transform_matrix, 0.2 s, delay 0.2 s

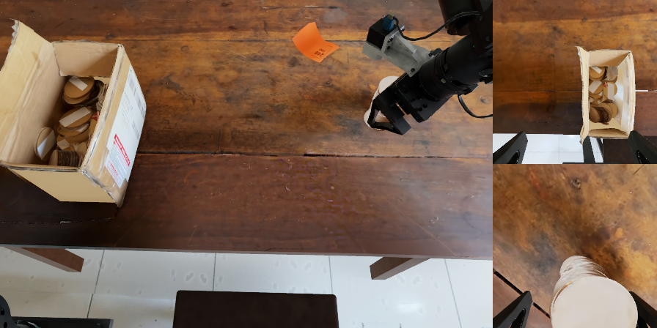R 371 -208 54, 27 22 -93, 68 -73 3, 93. L 279 357 313, 46 1 -89, 1 -100 -1, 95. Camera 19 18 503, 47 2 -88, 3 -100 -1
right matrix: 0.678 0.682 0.275 0.371 0.645 -0.731 0.224 -0.208 0.354 0.025 -0.935 0.054; gripper: 0.093
left matrix: 0.885 0.006 0.465 0.279 0.001 -1.000 0.011 0.357 0.465 -0.010 -0.885 0.313; gripper: 0.095

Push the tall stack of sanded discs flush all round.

right matrix: 0.523 0.830 0.193 0.374 0.777 -0.558 0.292 -0.206 0.350 -0.003 -0.937 0.049; gripper: 0.095
left matrix: 0.885 0.006 0.465 0.279 0.001 -1.000 0.011 0.357 0.465 -0.009 -0.885 0.313
